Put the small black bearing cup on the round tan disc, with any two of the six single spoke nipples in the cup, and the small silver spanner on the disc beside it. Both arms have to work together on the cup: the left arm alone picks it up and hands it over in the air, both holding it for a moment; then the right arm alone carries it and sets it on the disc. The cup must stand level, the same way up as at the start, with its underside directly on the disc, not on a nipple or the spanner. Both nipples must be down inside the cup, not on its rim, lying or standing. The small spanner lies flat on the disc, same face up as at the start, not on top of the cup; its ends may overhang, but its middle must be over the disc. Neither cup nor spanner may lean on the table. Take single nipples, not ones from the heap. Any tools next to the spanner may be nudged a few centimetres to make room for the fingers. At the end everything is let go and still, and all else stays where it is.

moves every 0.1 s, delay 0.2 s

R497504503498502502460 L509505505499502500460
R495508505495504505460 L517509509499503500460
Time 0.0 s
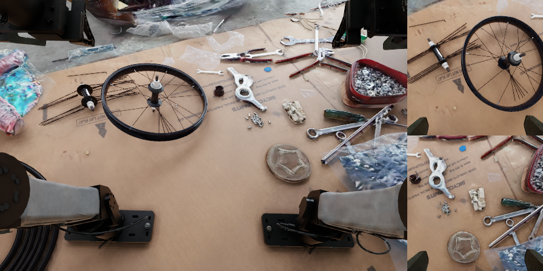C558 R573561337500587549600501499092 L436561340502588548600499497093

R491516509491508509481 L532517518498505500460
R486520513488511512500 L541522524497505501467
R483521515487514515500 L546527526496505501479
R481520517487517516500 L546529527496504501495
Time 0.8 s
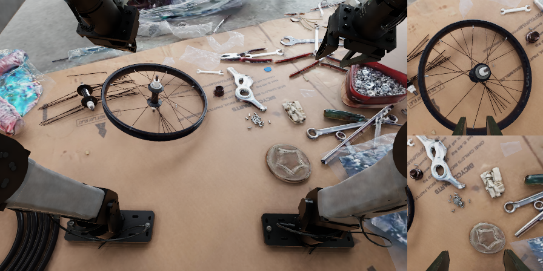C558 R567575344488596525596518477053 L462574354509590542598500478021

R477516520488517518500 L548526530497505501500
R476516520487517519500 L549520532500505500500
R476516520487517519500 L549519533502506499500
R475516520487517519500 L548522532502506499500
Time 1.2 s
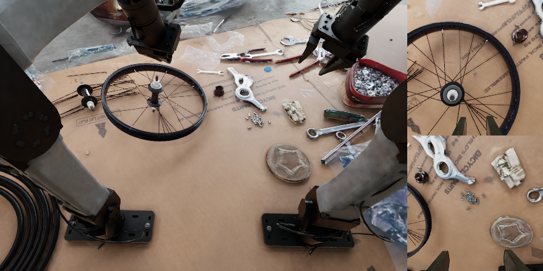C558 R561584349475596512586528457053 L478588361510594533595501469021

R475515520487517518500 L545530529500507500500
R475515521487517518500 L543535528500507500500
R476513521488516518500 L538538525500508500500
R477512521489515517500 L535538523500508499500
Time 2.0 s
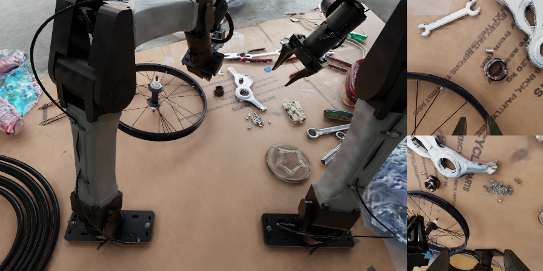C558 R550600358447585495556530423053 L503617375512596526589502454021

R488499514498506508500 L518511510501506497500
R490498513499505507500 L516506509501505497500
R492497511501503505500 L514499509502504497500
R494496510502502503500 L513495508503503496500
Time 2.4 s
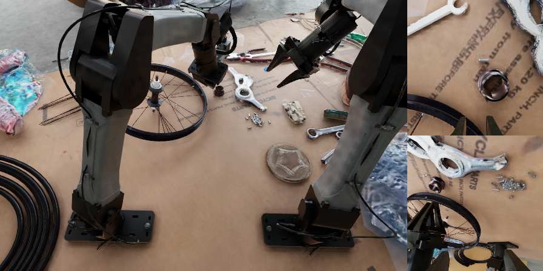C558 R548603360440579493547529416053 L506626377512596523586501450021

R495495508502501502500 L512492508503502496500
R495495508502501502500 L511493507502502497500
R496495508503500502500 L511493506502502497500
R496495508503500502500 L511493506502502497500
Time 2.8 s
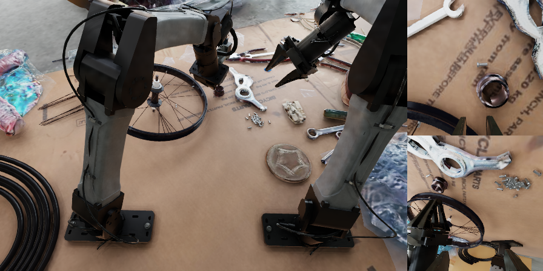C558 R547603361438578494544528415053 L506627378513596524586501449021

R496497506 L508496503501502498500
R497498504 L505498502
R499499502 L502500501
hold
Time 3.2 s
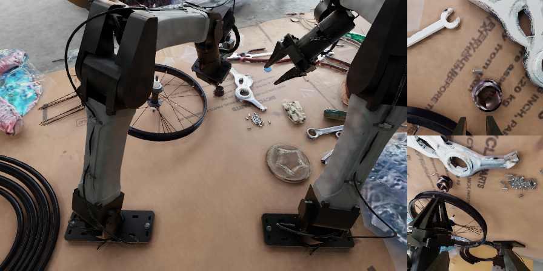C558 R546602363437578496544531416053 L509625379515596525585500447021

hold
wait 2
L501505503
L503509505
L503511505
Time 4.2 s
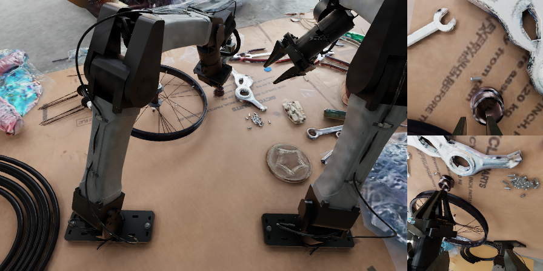C558 R546602363437577496544531416053 L510629380515596524585500447021

L502507504
L502507503
L501505502
L501502501
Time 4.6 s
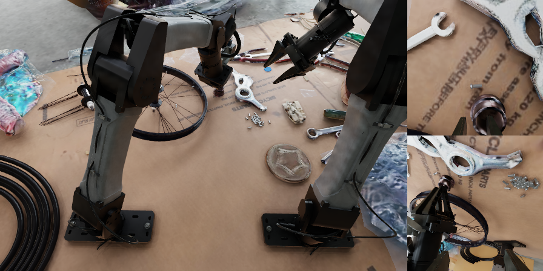C558 R546602363437577496544531416053 L511631381515596524585500447021

hold
hold
hold
hold
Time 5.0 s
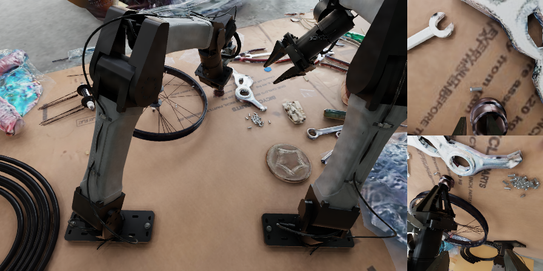C558 R546602363437577496544531416053 L511632382515596525585500447021

hold
L499500500500499500495
L499500500500499500495
L499500499500499500492
L499501499500500500493
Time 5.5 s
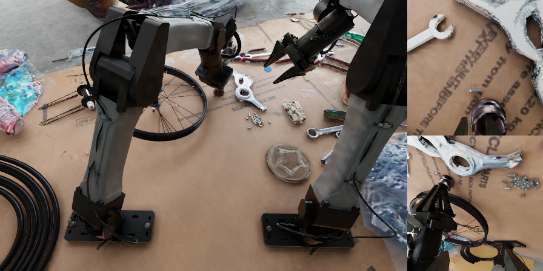C558 R546602363437577496544531416053 L511632382516596525585500447018

L499501499500500500494
L498501498500500500495
L498501498500500500495
L498501497499500500495
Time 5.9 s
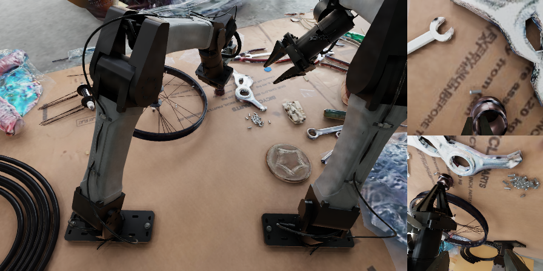C558 R546602363437577496544531416053 L511632382516595526585500447009

L498501497499500500495
R495500500 L499485499502500498506
R491499500 L500469502506500497500
R481498499 L500454499509491493500
R472497498 L501440498513482490500
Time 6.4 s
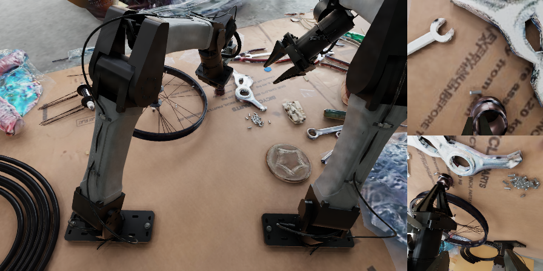C558 R545602363437577496544531416053 L511632382516595526585500447008

R464495496 L501433493516475487500
R461493493 L500436488517471487500
R463491492 L497449480515469488500
R466489491 L494460475513467488500
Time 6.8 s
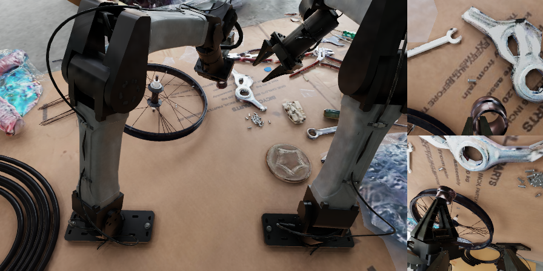C558 R537603366438578496545532417053 L512619379521590539591496459008

R471487491 L492469474512469489500
R474487491 L491472475512470490500
R479488491 L490474481511474491500
R482489491 L490476486511477492500
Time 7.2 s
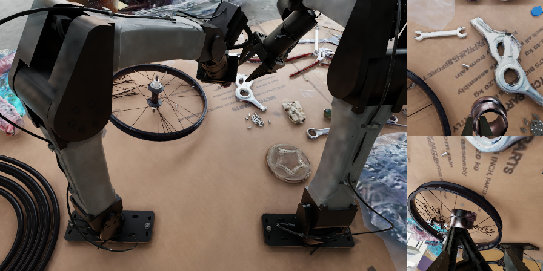C558 R526603366438578495545531416053 L513610368518583553598490482008

R487489492 L491478493509481494500
R490489492 L492481496508485495500
R494489492 L493483500507489496500
R496489493 L493484502506492498500
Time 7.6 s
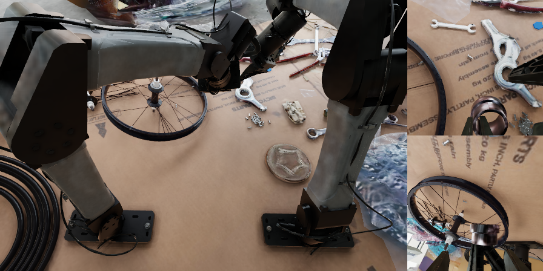C558 R521602366438578495544529415053 L512607362513578561599484499008

R497489493 L495483504505494498500
R497489493 L496483504505496498500
R497489493 L497484504505496499500
R497489493 L497484504505497499500
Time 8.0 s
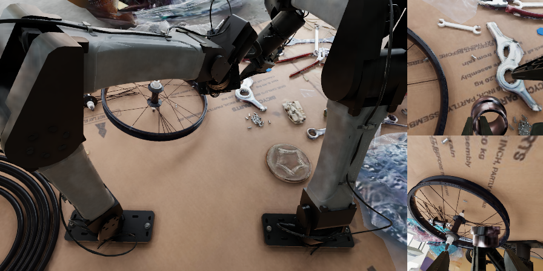C558 R520602365438578495544529415053 L511607361511577563598483504008

R497491494 L498486503504497499500
R498496496 L499490503503498499500
R499501498 L500494502
R500503499 L501496502
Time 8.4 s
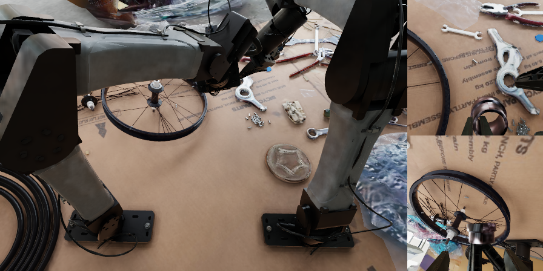C558 R520599364437578496544531416053 L510604362509575566598482506008

L502496501
L502497501
L502497501
L502497501
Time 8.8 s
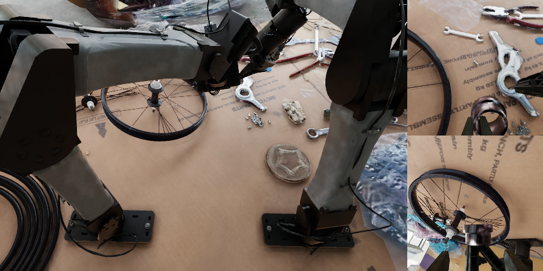C558 R519599364437578496544531416053 L510604362509574566598482507008

L502497501
L502497501
L501497501
hold
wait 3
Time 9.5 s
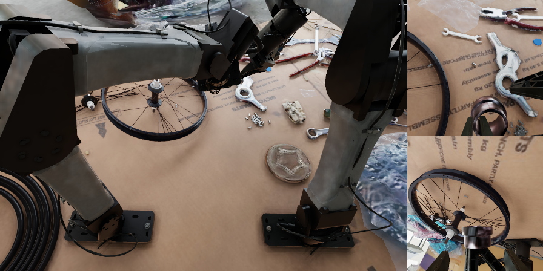C558 R519599364437578496544531416053 L511603362509574567598482506008

R496506499
R492510498
R491509496
R492507496
R494505498
R495504499
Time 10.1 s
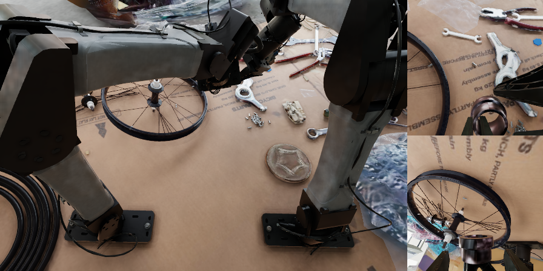C558 R517603363437578496544531416053 L511603362509574567598482507008

R496501499
R496501499
R496503499
R497502499
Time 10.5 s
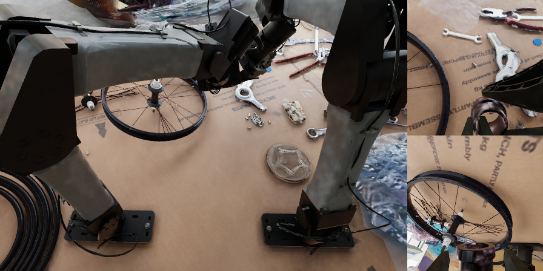C558 R515605363437577495544531416053 L511603362509574567598482507008

R498500499
R499499500
hold
hold
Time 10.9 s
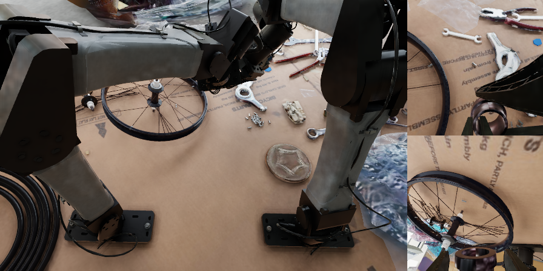C558 R514606363437577495544531416053 L511603362509574567598482507008

R500498500501499500495
R500498500501499500495
R500498500501499500492
R500498500501499500492
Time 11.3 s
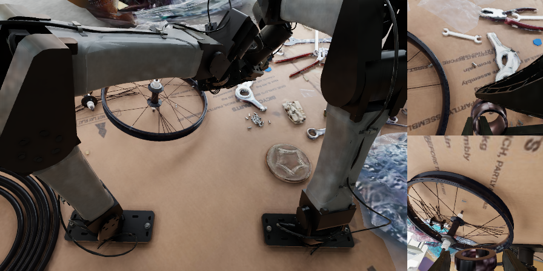C558 R514607363437577495544531415050 L511603362509574567598482507008

R500498500501499500492
R500498500501499500492
R500498500501500500492
R500498500501500500492
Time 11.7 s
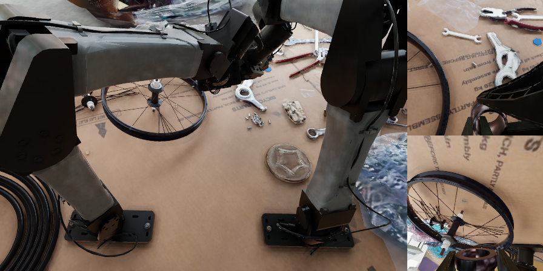C558 R514607363437577495544531415039 L511603362510574566598482506008

R500498500501500500495
R500498500501500500495
R500499500501500500506
hold
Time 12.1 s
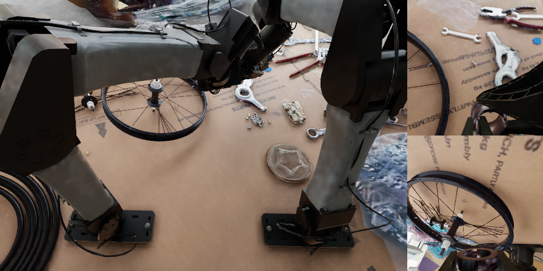C558 R514607363437577495544531415037 L511603362510574566598482506008

hold
hold
hold
hold
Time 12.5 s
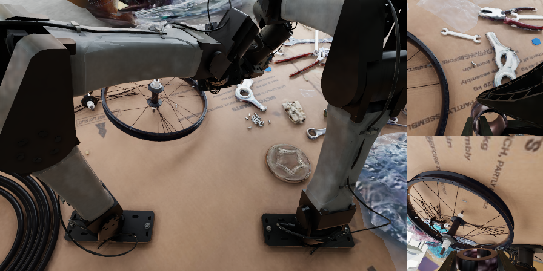C558 R514606363437577496544531416037 L511603362510574566598481506008

L500502501
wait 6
L500502500500500500514
L500502500500500500507
L499502499
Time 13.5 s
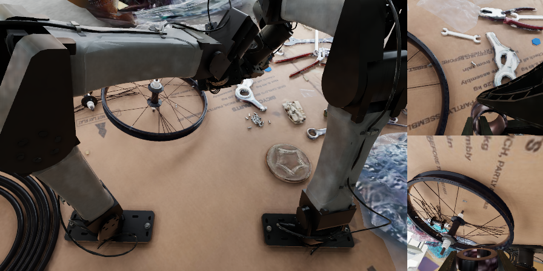C558 R514606363437577496544532416037 L511602362510574567598481506011

L499503499
L499503499
L499503498
L499503498
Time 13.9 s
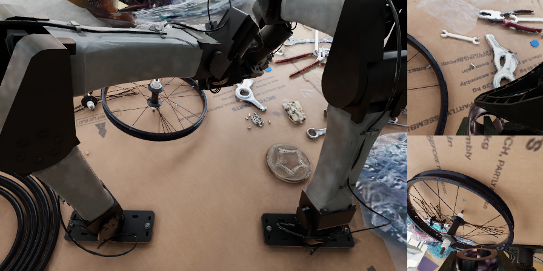C558 R514606363437577496544532416037 L511602362510573567598481506016

L499498494
L498494490
L497488488
L499482486
L495471483502503499540
L492462482504506499540
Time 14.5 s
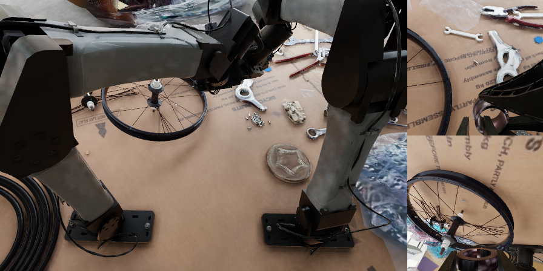C558 R514606363437577496544532416037 L510602360508575566598483506016

R505501496500497499500 L486450480506510500523
R510502491500493497500 L481445475507515503505
R520504480501486495500 L471452474507518505535
R530505476503481493500 L463460476507520505533
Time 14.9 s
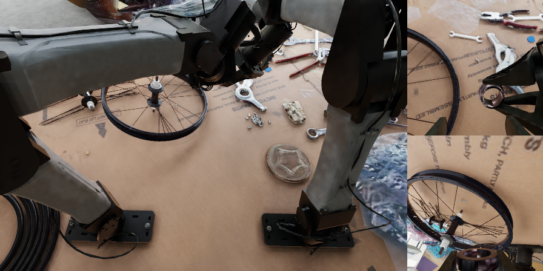C558 R514606362437578494546531416037 L506591354511573568599484501058

R540507472505476492500 L452477478505520507515
R544508469506473491500 L446493479503521509500
R545509466507470490500 L450501480501522510500
R546510466507469490500 L455503480501523509500
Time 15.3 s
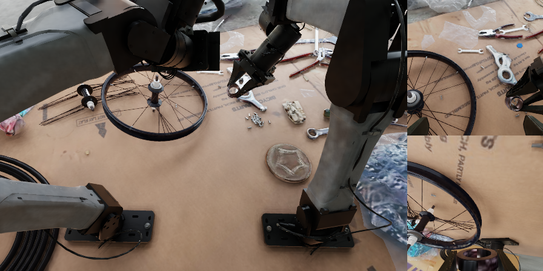C558 R522608351444580480561524425037 L491575349519565573598487486091

R548510465506468490500 L465503482501523507500
R549511464505468489500 L472504482501523506500
R549511463504468489500 L483505484500522505500
R550510462503468489500 L489506485500520504500
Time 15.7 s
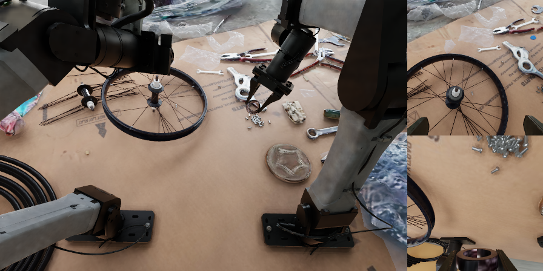C558 R535610339459585468582520447037 L471571345521564574597496475091

R548511463503469489500 L496506488500517502500
R547513464502470488500 L499505490500514500500
R540514469501472489500 L504506492499511499500
R536516474501475490500 L507506493499509499500
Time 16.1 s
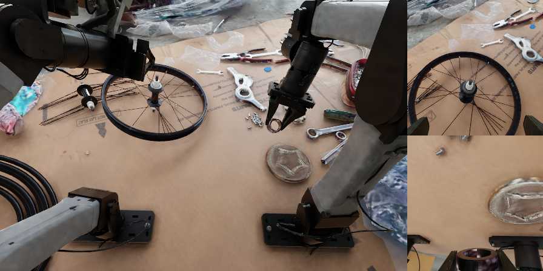C558 R547613325477589460596513474037 L463571343527564572593501464091

R530515480501480491500 L508506493499507499500
R526514483501483492500 L506506494498505498500
R521511488501487493500 L505506494498504498500
R517508491500490494500 L505506495498504498500
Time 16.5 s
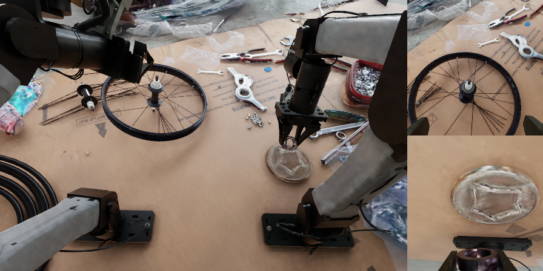C558 R555617316494590457600506497037 L463571343530564571591502460091

R513505496500494496500 L504506496499503499500
R509503499500497497500 L502505497
R507502500500498497500 L501503498
R507502500
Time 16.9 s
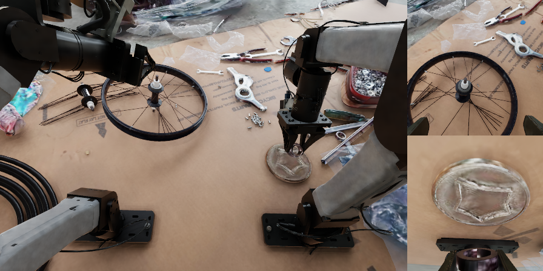C558 R558619313500591458600503506037 L465572341533564569590501457091

R507502500
R506502500
R505501500
R504501500
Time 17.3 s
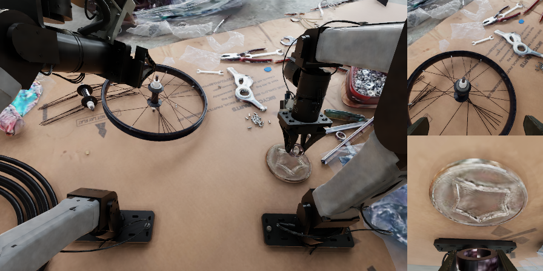C558 R559619313502591458600502508037 L465572341533565569590500456091

R502501500
hold
hold
hold
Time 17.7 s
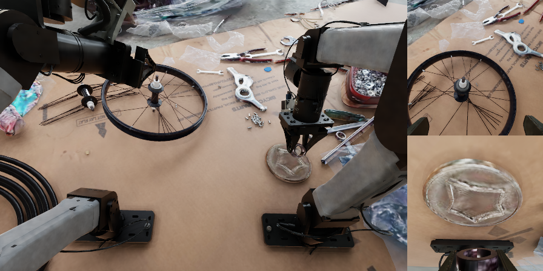C558 R560620313503591458600500508037 L465572341533565569590500456091

R500510499
R500518499
R499518497
R500517497
R500516497497500500500
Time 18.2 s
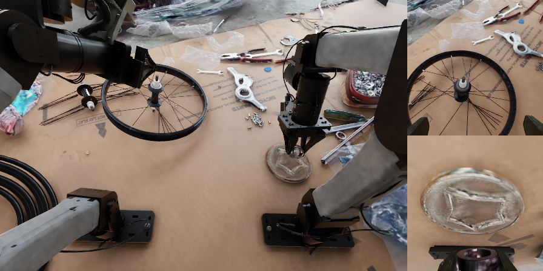C558 R560623313503592460600500508037 L465572341533565569590500456091

R499515496497500500500
R500513496497500500500
R499512497497500500500
R499512498496500500500
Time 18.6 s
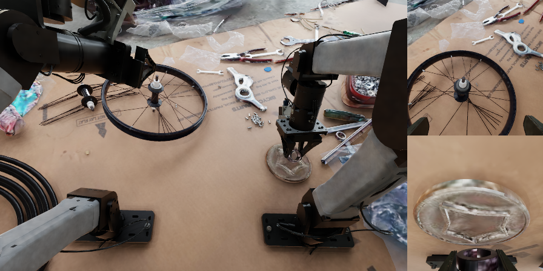C558 R560627313503592461600500508037 L465572341533565569590500456091

R500512497496500500500
R500511497497500500500
R500507497497500500500
R499505498497500500500
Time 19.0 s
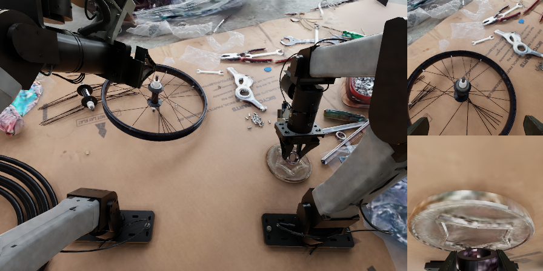C558 R560630313503592460600500508037 L465572341533565569590500456091

R499504498497500500500
R499504498
R500503498
R499503498
R499503499
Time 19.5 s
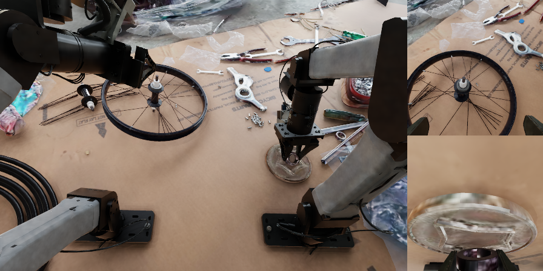C558 R560631313503591460600500508037 L465572341533565569590500456091

R499502499
hold
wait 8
R499501499499500500514
R500501499
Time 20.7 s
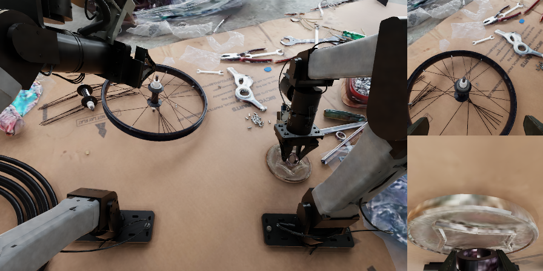C558 R560631313503591459600500508037 L465572341533565569590500456091

R499501500499500500495
R499500500500500500492
R499499501500500500493
R500499501
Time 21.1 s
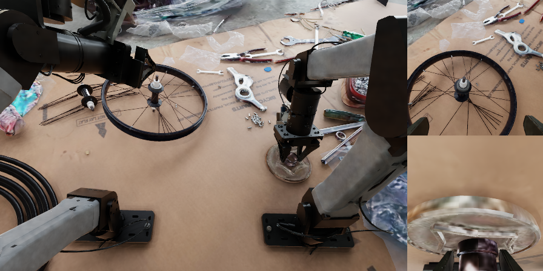C558 R560632312503590457600500508042 L465572341533565569590500456091

hold
hold
hold
hold
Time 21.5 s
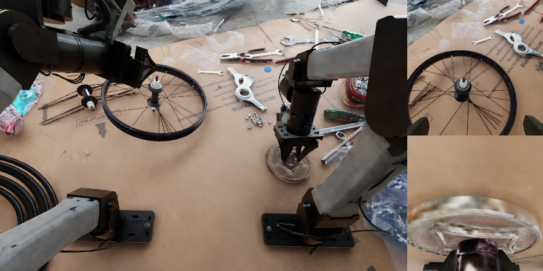C558 R560632312503590457600500508038 L465572341533565569590500456091

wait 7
R500499501501500500512
R500499501501500500512
R500499501501500500506
hold
hold
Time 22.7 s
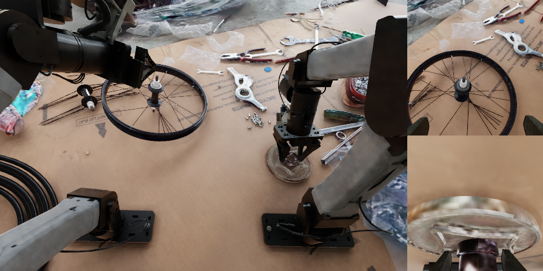C558 R560632312503590457600500508049 L465572341533565569590500456091

hold
R500488502505500500500
R500477502510500501500
R496470515515499501500
R493470527516499502500
R489484542516499502495
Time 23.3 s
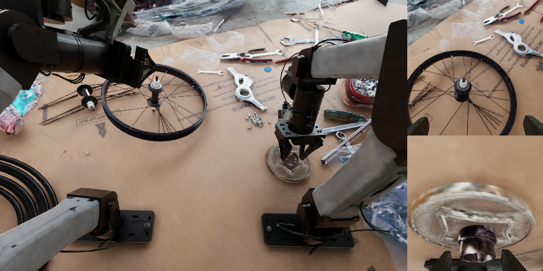C558 R560628313503593463600500508049 L465572341533565569590500456091

R485496550516498502495
R484505552515499503492
R485511549513499503492
R487515540510500502492
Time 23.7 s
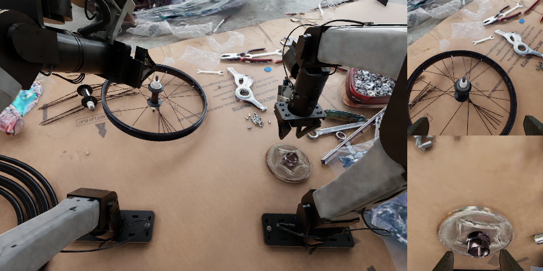C558 R558622327503599483599499510044 L465572341533565569590500456091

R487517535509499502492
R489518527507500502492
R491518521505500502492
R493515514503500502492
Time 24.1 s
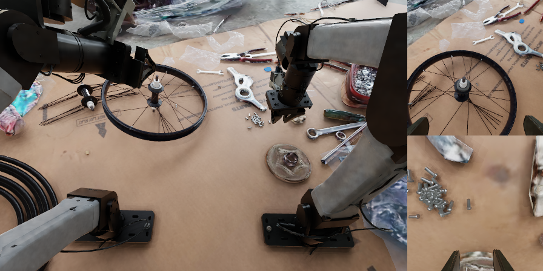C558 R555626342502600498599499511032 L465572341533565569590500456091

R493514508501500502492
R494510503500500501494
R495509499
R496508498
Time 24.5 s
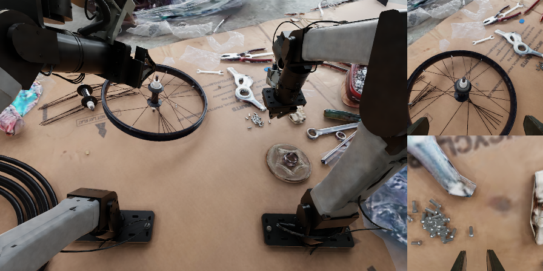C558 R554629347501600504599499511020 L465572341533565569590500456091

R497508498
R497508498
R497508498
R497507497
R498505497
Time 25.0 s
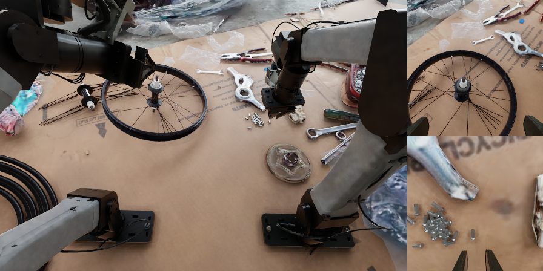C558 R553629348501600504599499511019 L465572341533565569590500456091

R499504497
R500503497
R500503497
R500502498
